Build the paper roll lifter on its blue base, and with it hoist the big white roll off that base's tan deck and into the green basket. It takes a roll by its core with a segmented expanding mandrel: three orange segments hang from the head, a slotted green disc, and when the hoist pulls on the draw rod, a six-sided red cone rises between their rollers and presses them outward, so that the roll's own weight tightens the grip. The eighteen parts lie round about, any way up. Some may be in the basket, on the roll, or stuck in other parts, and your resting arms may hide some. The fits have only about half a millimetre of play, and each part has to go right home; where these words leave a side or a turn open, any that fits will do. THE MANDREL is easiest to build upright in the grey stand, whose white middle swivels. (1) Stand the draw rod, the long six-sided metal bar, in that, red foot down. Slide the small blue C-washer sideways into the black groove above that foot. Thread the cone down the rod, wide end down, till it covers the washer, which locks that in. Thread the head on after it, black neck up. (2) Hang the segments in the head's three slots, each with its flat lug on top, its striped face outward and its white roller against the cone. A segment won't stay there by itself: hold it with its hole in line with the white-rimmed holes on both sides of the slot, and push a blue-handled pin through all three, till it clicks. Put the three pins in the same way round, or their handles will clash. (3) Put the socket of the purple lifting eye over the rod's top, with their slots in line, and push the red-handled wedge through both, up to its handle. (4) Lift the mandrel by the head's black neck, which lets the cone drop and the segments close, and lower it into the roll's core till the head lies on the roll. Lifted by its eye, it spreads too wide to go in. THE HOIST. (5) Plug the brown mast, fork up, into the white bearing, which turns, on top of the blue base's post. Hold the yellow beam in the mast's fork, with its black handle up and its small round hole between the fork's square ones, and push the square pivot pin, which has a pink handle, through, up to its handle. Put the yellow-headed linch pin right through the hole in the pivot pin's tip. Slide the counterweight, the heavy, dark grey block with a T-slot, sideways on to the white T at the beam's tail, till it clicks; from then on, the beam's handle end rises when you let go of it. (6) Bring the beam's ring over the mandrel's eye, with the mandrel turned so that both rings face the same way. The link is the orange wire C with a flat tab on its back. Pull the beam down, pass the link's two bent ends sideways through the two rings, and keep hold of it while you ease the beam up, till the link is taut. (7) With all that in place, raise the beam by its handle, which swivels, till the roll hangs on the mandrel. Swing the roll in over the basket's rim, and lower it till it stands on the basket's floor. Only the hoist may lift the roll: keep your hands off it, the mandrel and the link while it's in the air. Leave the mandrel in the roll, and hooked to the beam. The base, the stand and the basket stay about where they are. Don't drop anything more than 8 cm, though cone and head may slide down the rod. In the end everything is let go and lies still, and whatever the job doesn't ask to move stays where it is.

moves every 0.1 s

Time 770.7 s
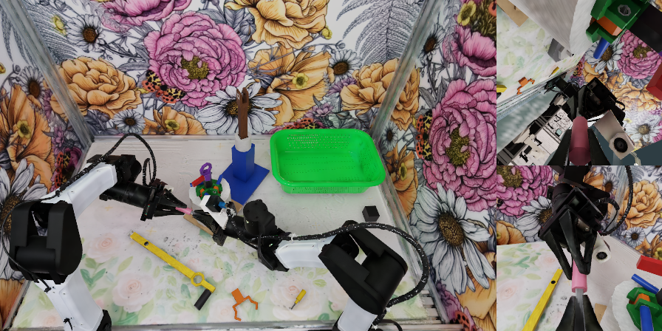C550 R469677351407509536535491593007 L463675353593534487536424555015

L500502500
L500502499
L500502499
hold
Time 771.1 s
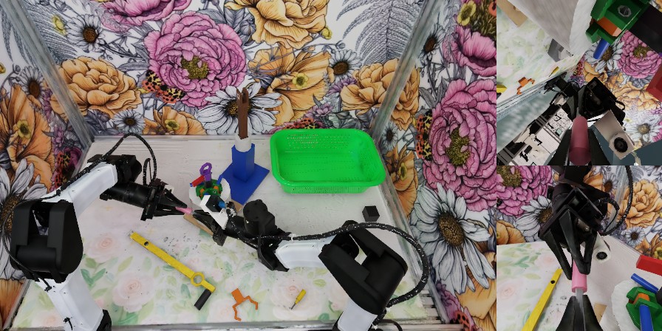C550 R469677351407510536536491593007 L463676353593534486535424555015

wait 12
R500501499500500500519
R500501499500500500519
R500501500500500500515
hold
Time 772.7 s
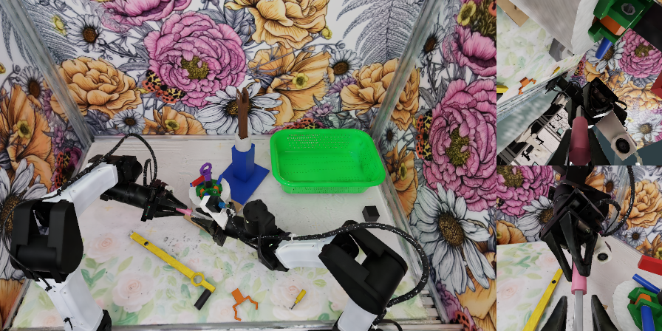C550 R469677351407510536535491593024 L463676352593534486536424554015

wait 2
R507503495499499499500
R513506489498497499500
R512506489499497499500
R515502492
R515498495500500500500
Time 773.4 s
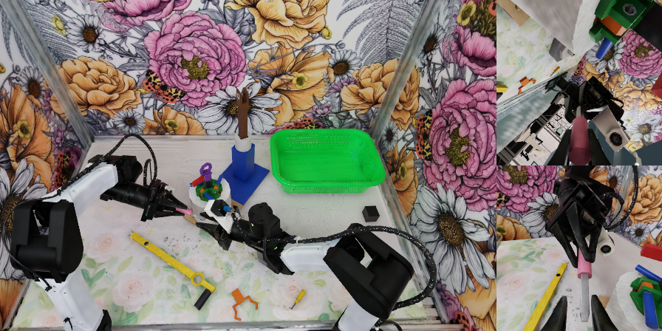C550 R473679348406512534533493594024 L463676352593534486536425555015

R517498495
R515496496501502500500
R513498497
R512501498
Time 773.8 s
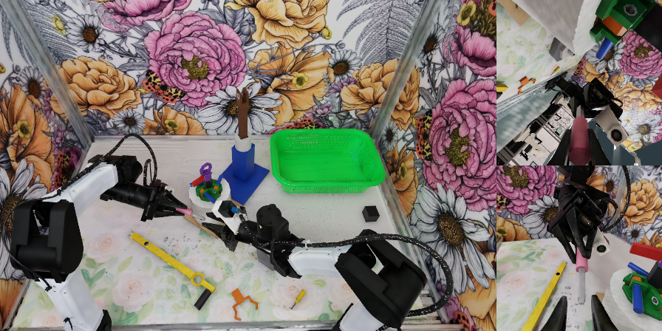C550 R477677347407510535534492594024 L463676352593534486536425555015

R511502500
R508501499500501499500
R506499498
R504501497
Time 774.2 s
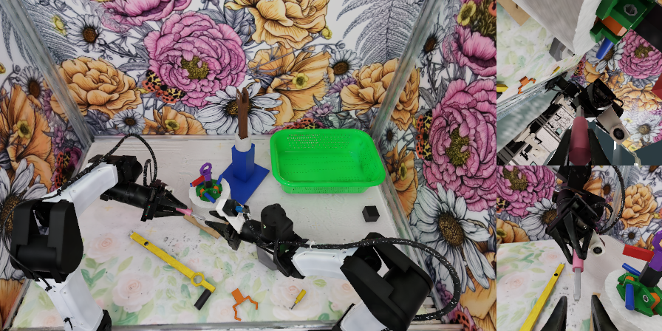C550 R479675348407508536535491593024 L463676352593534486536425555015

R503502498
R503506499
R502508499
R502508499
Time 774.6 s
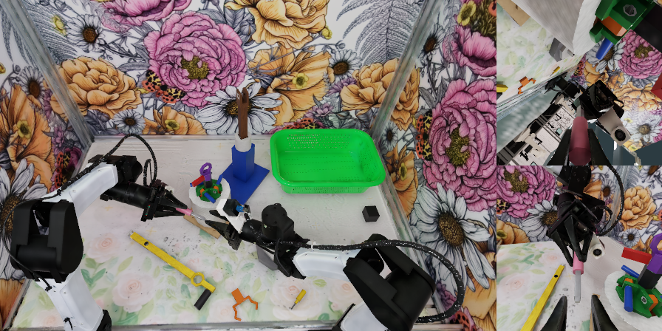C550 R479674347407508536535491593024 L463676352593534486536425555015

R502507499
R502506499
R502505499
R502503500
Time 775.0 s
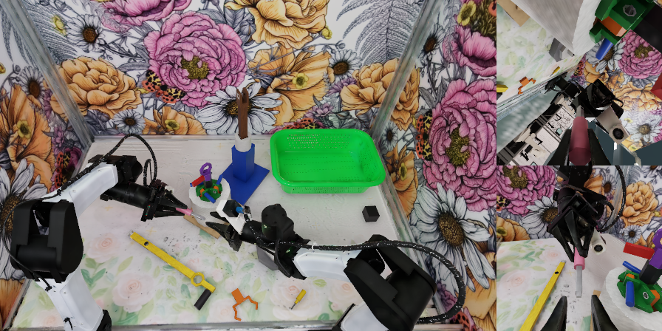C550 R480676347407510536535492593024 L463676352593534486536425555015

hold
hold
hold
hold
R504509496495503497525 L499497490495501501490
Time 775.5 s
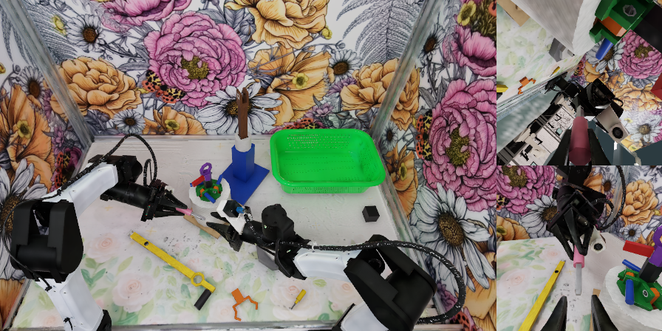C550 R480676347407511536535492593030 L463676352593534486536425555015

R507520491489506492525 L498495481489502501490
R510525487486507490513 L490485480492501502490
R511526485486507489500 L483476483497500502490
R514532484484507487500 L481470497509500503490
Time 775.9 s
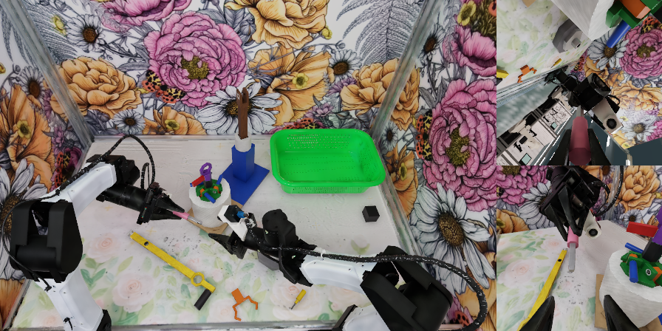C550 R483679344410519538538496592049 L462675349593533482537430561015

R516536482483508486500 L481465510520499503490
R518539481483509484500 L487460517525499505490
R519542480483509483500 L491459520525499506490
R518538484485509484500 L493465518521499506490
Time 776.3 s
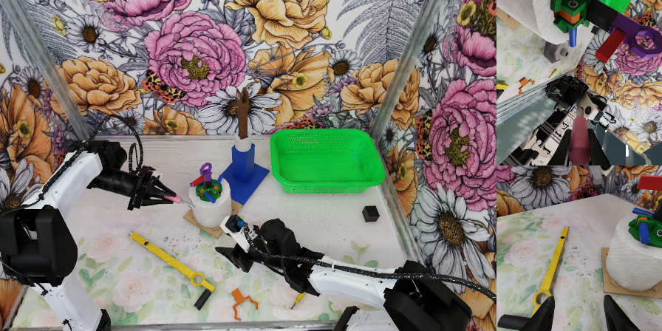C550 R488688337417538540544503590049 L458663355592539492538419544015

R513532487487509485500 L495465520521498506490
R508525489488510485500 L495464521521497506490
R504518492491509487500 L496466519520497505490
R488510497493508488500 L497463521523497505490
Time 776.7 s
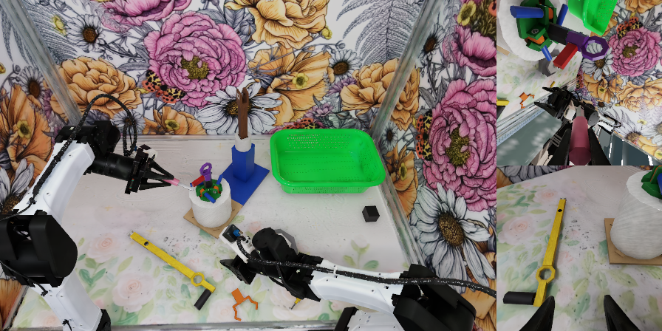C550 R490696332426554540550505587049 L457654362590543501541414530015

R474506501494507489500 L498463523524497505490
R474506503495506491500 L498469519521497504490
R472511505496506491500 L499473518519497503490
R470513507496506492500 L499479517517497503490
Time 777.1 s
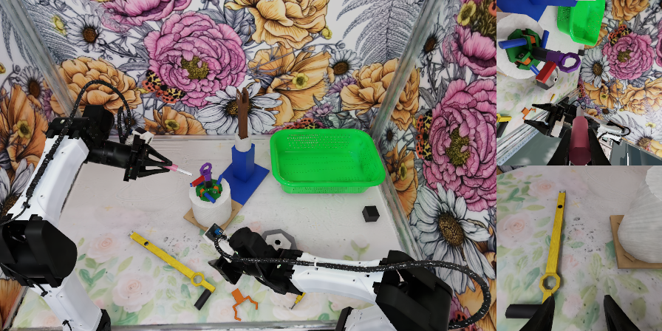C550 R482698332432562540553503585049 L456647367589545510542411518015

R459512507497505492500 L499475520519497503490
R467508506498504494500 L499476517518497503490
R467510503498503495500 L500475519519497502490
R466512501498502496500 L500475521520497503490
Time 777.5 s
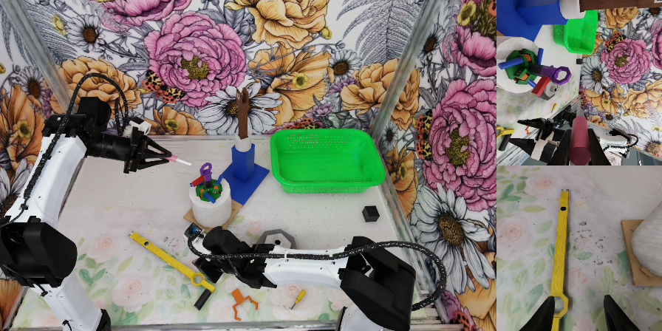C550 R470700333436567539553502585049 L456643372588544517543410509015

R459516500498501496500 L501471523522497503490
R456518499498500497500 L503465530527496502490
R456516501499499498500 L504464538531494502490
R468511502 L503470532526495501490
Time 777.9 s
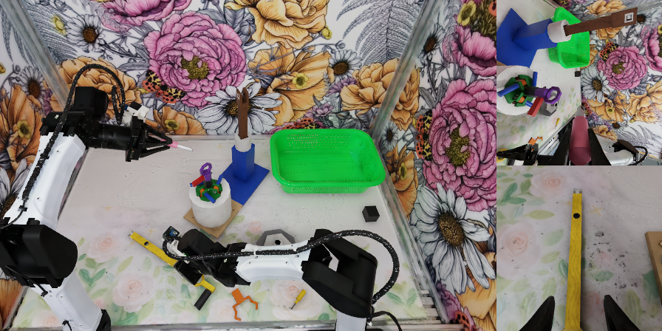C550 R459704332437569536551501586049 L456638378587542526545411497015

R482516501499501498500 L504470537528494501490
R493523500498502496500 L505471542529493500490
R494521500498502496500 L505475536526494500490
R494515501499502497500 L506473537528493498490
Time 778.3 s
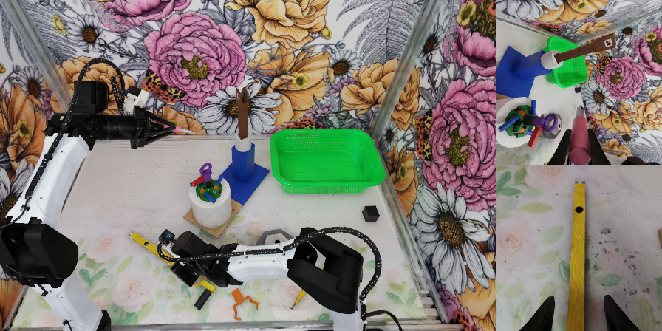C550 R456710332440572535551501586049 L457634388585536538545413480015

R493506501 L507469540531492497490
R493502501 L509464542534491494490
R493503501 L511457540538491493490
R494504500 L510455534538492491490
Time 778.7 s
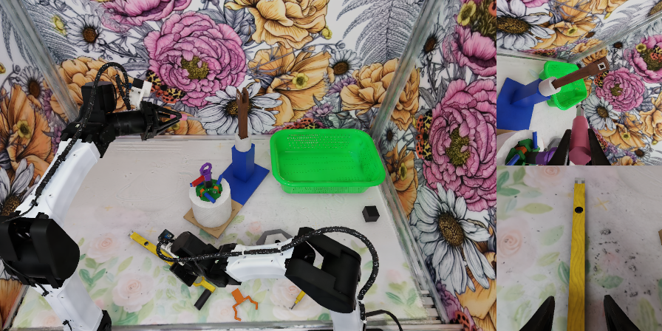C550 R455710333440572535551501586049 L460633399584523549543417466015

R495504500 L510453528538492490490
R498504500 L509454520537492488490
R500502500 L508456514537493487490
L508464506532494486490
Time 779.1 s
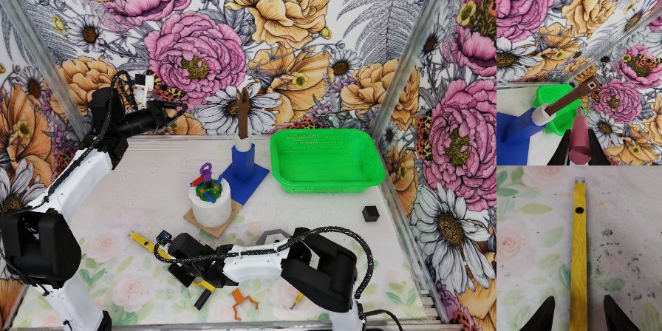C550 R454711333440572536552501585049 L464630404583504556538423449015

L507469500529495486490
L506477497523496488490
L504480496518496490490
L502481496515496492490
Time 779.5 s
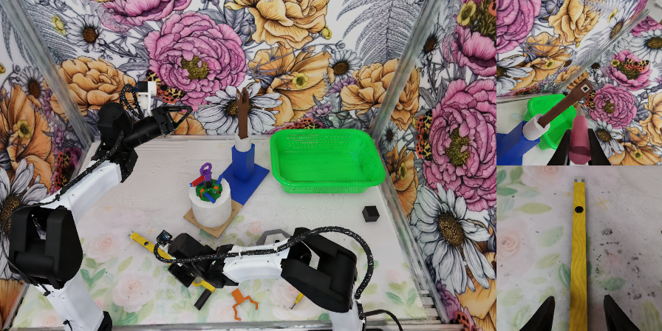C550 R454711333441572536553501585049 L467631404583492556532426441015

L500480497514496494490
L499482498511496495490
L499484499510497496490
L500488499508497496490
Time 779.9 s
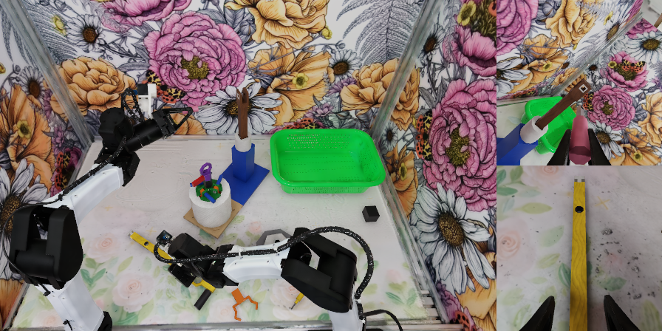C550 R454711333441572536553501585049 L467632403582488556531427439015

L500490499507497496490
L501492500506497497490
L500490500506497497490
L500487501507497497490
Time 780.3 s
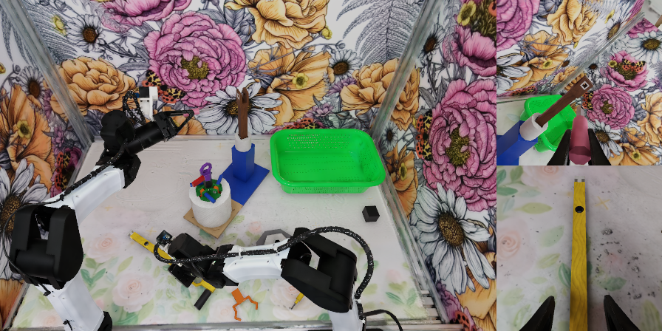C550 R454711333441572536553501585049 L468634402582489556530425441015

L499486501508496497490
L499485501508496497490
L499485501508496498490
L499485501508497498490
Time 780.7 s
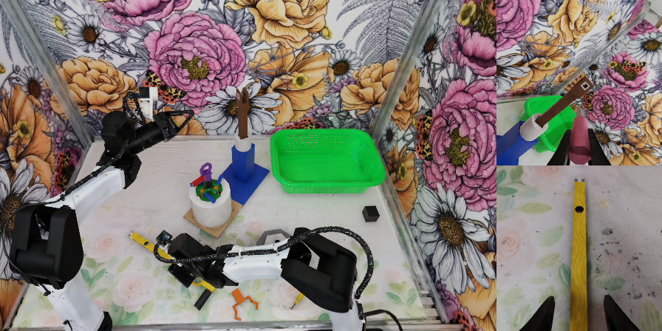C550 R454711333441572536553501585049 L468633403582488556530425441015

L499486501508497498490
L499487500507498498490
L499490500505499499490
L499495500503499499490
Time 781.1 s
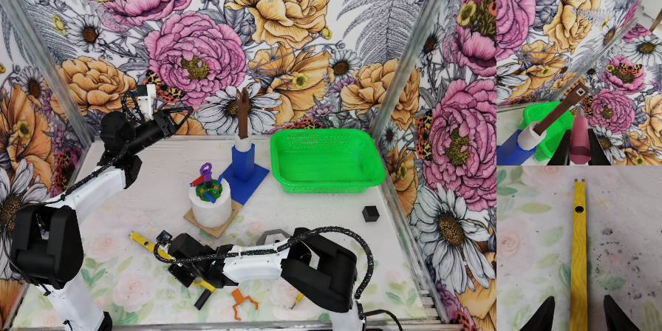C550 R454711333441572536553501585049 L467630403580484557531429437015

L500498500
hold
hold
L500502500
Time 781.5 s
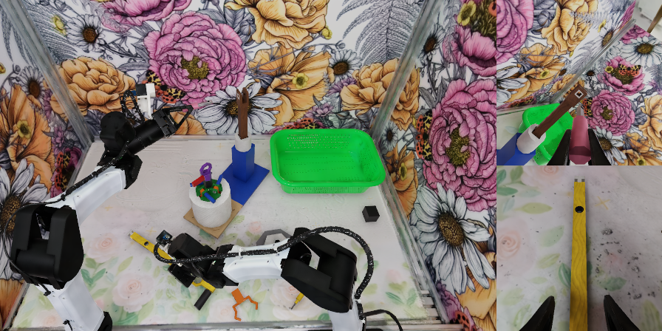C550 R454711333441572536553501585049 L467630403580483557531429436015

L500502500
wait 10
R494505506501500501500
R490509512501501502500
R489510512
R490514511
R490513509
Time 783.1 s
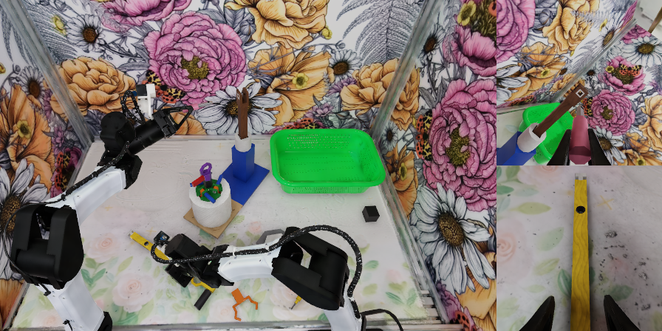C550 R452714333441572536553501585049 L467630403580483558531429437015

R489511510
R491509510
R492508509
R492507508
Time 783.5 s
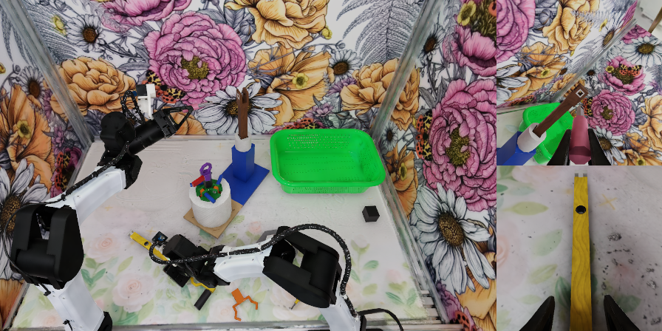C550 R450717335441572536553501585049 L467630403580483558531429437015

R491507508
R493507507500500501500
R494507507
R495506507
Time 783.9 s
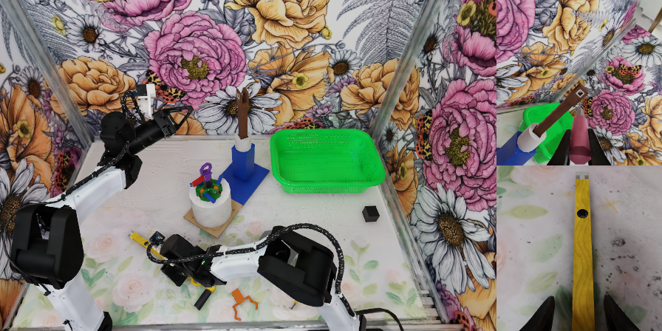C550 R448718335440572536553501585049 L467630403580483558531429437015

R497506506
R499506505
R499505505
R499505505
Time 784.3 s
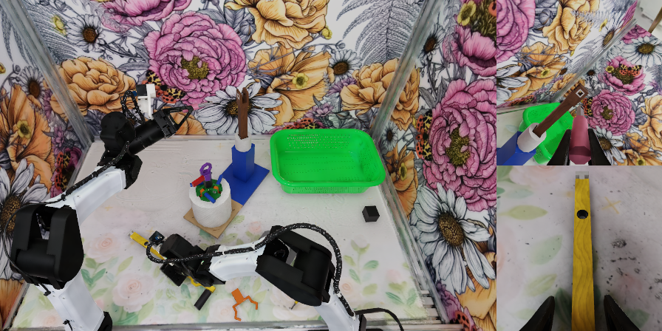C550 R447719336441572536553501585049 L467630403580483558531429437015

R499504504
R499502502
hold
hold
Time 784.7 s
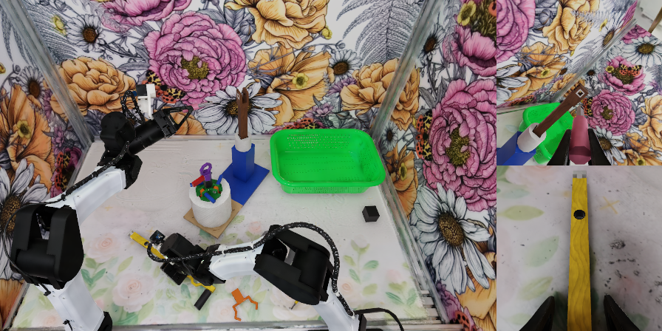C550 R447720337440571536553501585049 L467630403580483558531429437015

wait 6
R501502498
R501502496500500498500
R501502497
R502502499
R502502499
R502502499
R502502499
R502502499
R502501500
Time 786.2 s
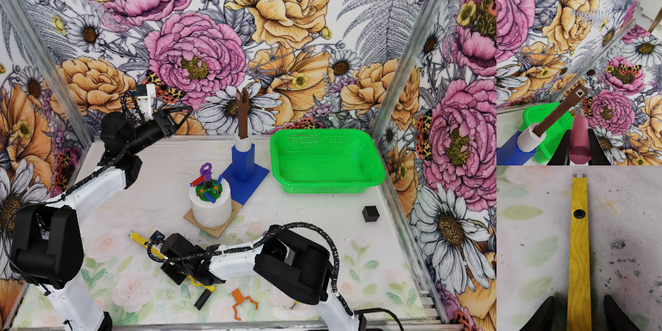C550 R447720337440572536553501585049 L467630403580483557531429437015

hold
hold
hold
R500500500500500500460
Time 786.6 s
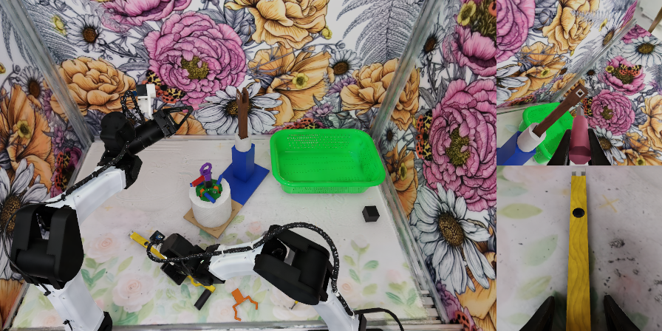C550 R447720337441572537553500585039 L467630403580483557531429437015

R500500500500500500460
R500500500500500500470
R500500500500500500481
R500500500500500500481
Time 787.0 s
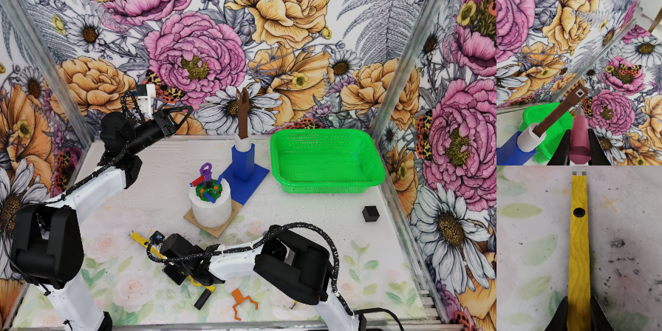C550 R447720337441572537553500585020 L467630403580483557531429437015

R500500500500500500481
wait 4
L496498494496501501490
L492496487492502502490
L488483478493501502490
L484468470497500500490
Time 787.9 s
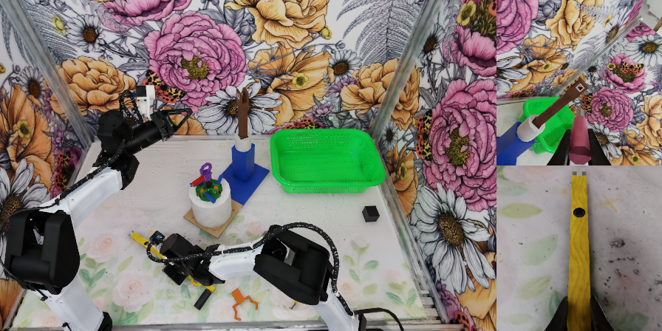C550 R447720337441572537553500585020 L466629400581488557531426441015

L483459468502498499490
L484461470504498499490
L489473478503499499490
L492484486502499499490
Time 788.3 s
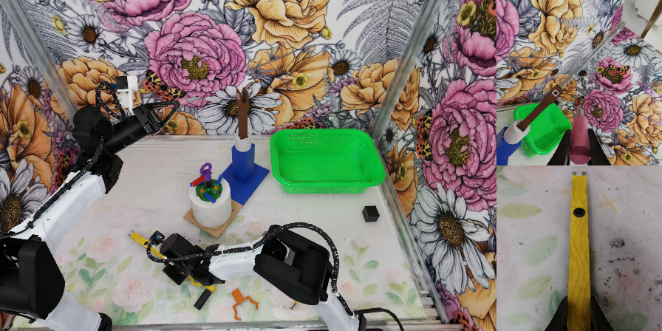C550 R447720337441572537553500585020 L463616390580483557530430436015

L495495494
L496500498
L497499499
L496497498
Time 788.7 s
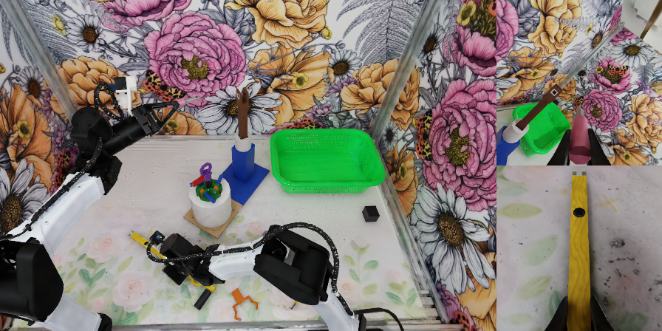C550 R447720337441572537553500585020 L463616389580483557530429436015

L496497498
L496497498
L497497498
L498497499
L499498499
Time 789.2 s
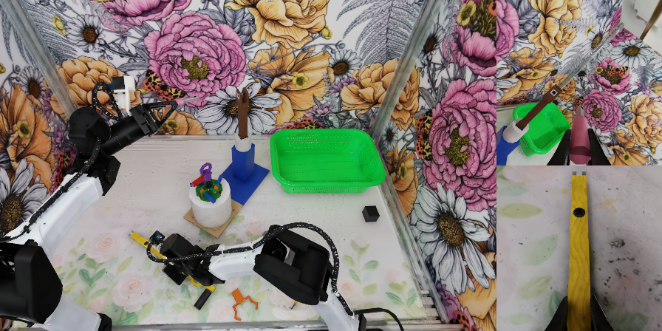C550 R447720337441572537553500585020 L462615389580483557530429436015

hold
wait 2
R502496498498499499490
R504491497497499498490
R504485497496499499490
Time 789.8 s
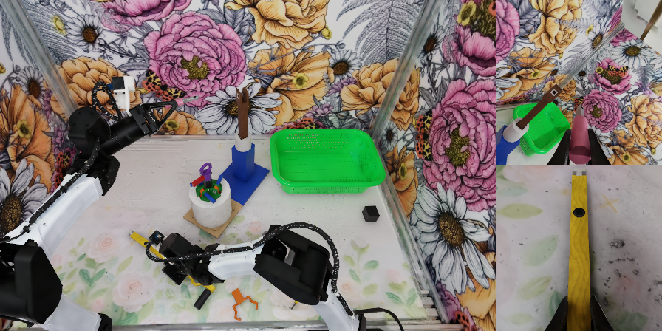C550 R447720337442573536553500585020 L462615389580483557530429437015

R504480496496500499490
R505474497496500501490
R505467499496500503490
R508466498496501505490
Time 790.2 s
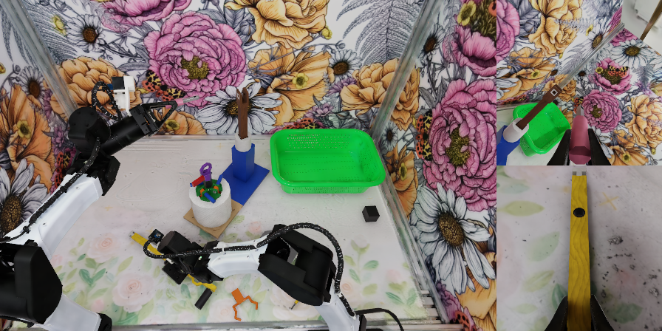C550 R449717336444576534553500585020 L462615389580483557530429437015

R509464497495501506490
R510456498495503511490
R512451500494503513490
R514445502493505518490
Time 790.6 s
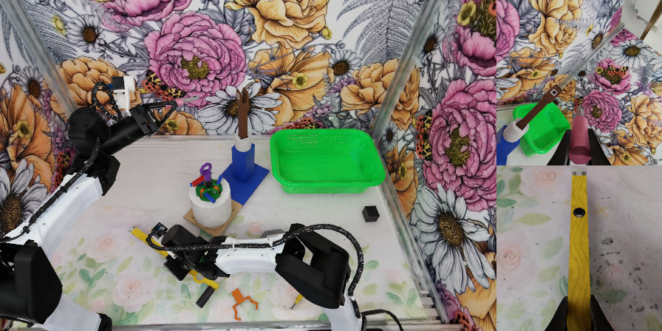C550 R451708336441573533555507583020 L462615389580483557530429437015

R514440503492505522490
R514441507491507525490
R510441512490508527490
R506442518490508529490
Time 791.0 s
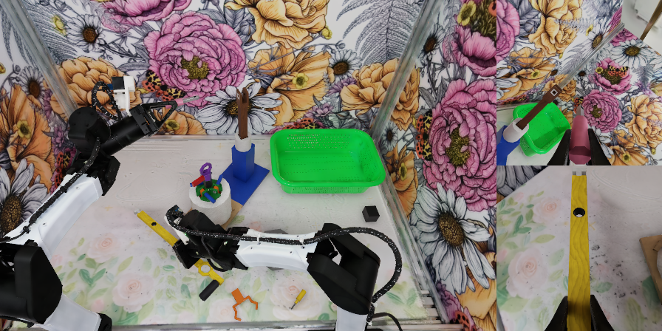C550 R457695339432565533560524577020 L462615389580483557530429437015

R504443520489508529490
R504444522489507530490
R504442522490507530490
R504435523492506531490
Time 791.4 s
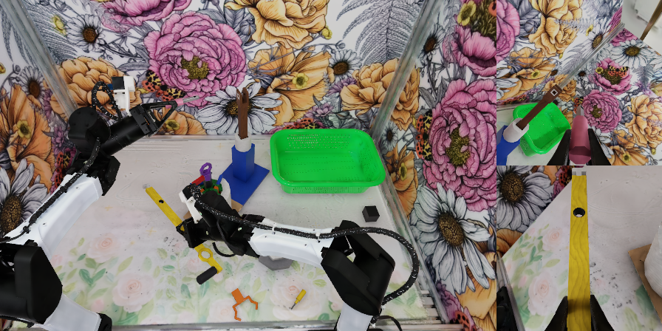C550 R460685348423554534561545565020 L462615389580483557530429437015

R503427524494505532490
R504428523496503531490
R505429521497502529490
R506430519498501528490
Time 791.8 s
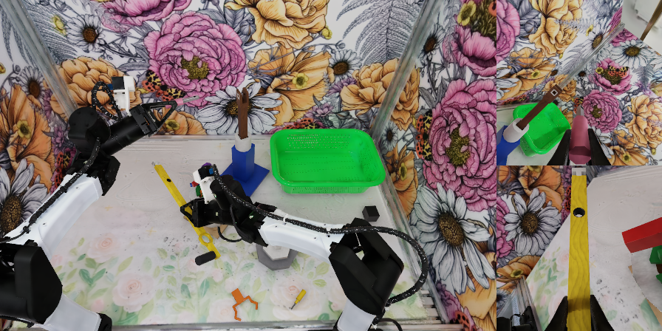C550 R462676356417542537556562555020 L462615389580483558530429437015

R507429517499501528490
R509427516500500528490
R511426515501499527490
R512426514502498527490
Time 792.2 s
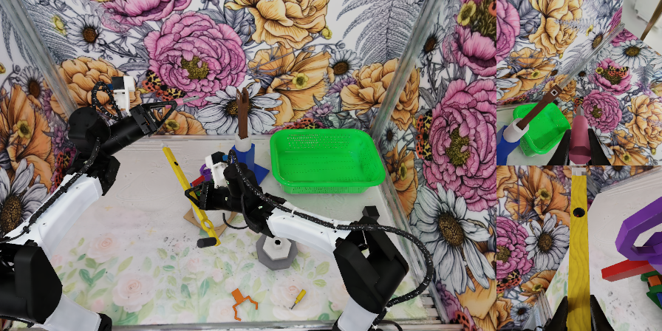C550 R466668363413531538547575546020 L462615389580483558530429437015

R513426512503498526490
R515425509504497526490
R517423507504496526490
R520419506505494527490
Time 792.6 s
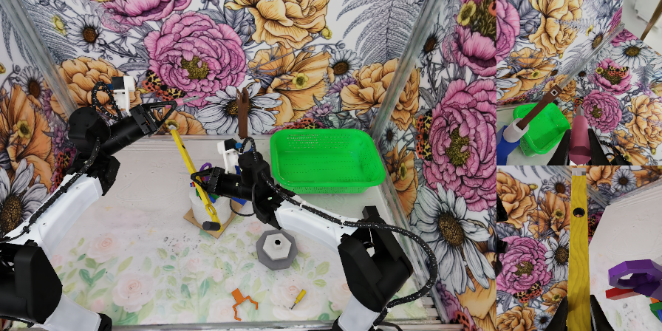C550 R470658370410519539535584541020 L462615389580483558530429437015

R515429501507494522490
R517428499507493522490
R524429500506493522490
R532425505506494524490
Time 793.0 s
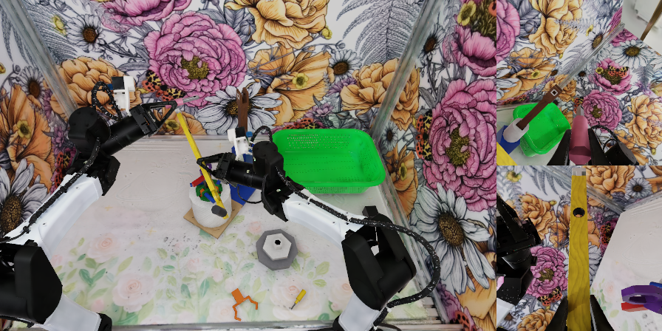C550 R475648374407506537521590538020 L462615389580483558530429437015

R539423506507494523490
R528434498508494519490
R525436492509492517490
R528437488509490516490
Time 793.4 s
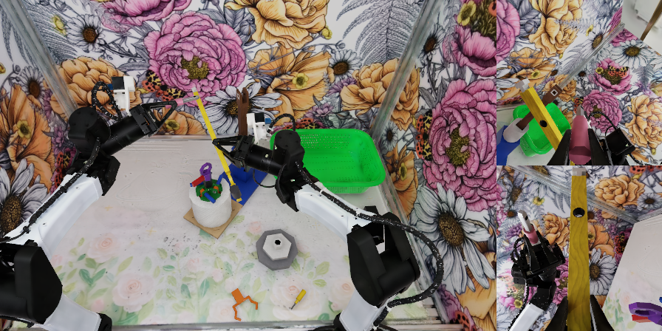C550 R484638380407493536507593535020 L462615389580483558530429437015

R535433487510488517490
R543435491511489516490
R544441492511489514490
R534452489510490510490
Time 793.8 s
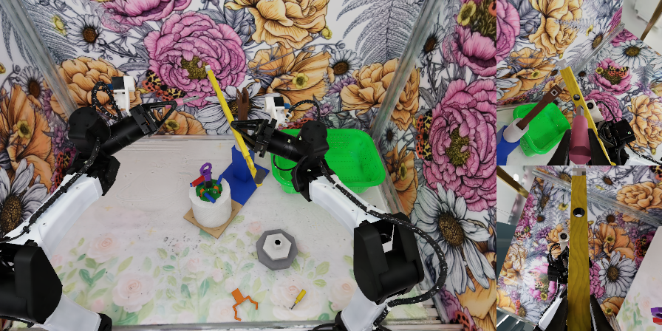C550 R495626382407480530493592537020 L462615389580483558530429437015

R530466498508493507490
R528479509505496505490
R531486519502499505490
R524490514502500504490
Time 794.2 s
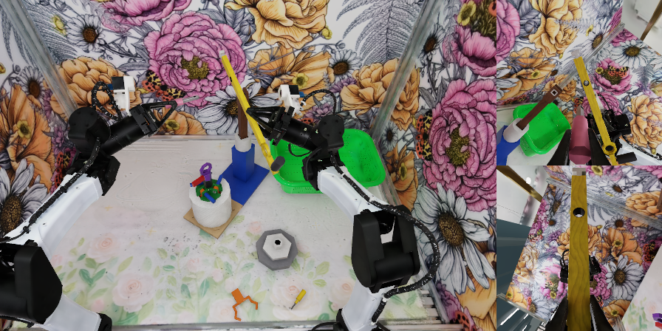C550 R505620388408474528486591538020 L462615389580483558530429437015

R517494516503499504490
R510495516505499503490
R507495513506499503490
R504502510505499502490
